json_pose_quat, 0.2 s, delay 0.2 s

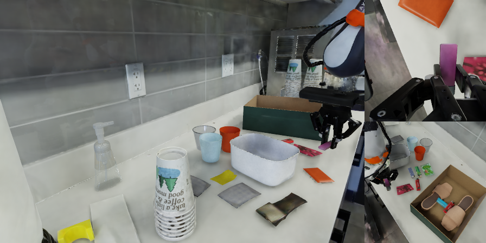R 307 -205 70, 0 1 -100, 99 -13 0, 21. Camera 84 534 373, 75 -58 -32, -62 -79 -4
{"arm": {"position": [0.307, -0.205, 0.070], "rotation": [0.006, -0.751, -0.661, -0.003], "gripper": 0.021}}

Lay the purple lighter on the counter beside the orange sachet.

{"arm": {"position": [0.301, -0.208, 0.016], "rotation": [0.002, -0.735, -0.678, 0.001], "gripper": 0.000}}
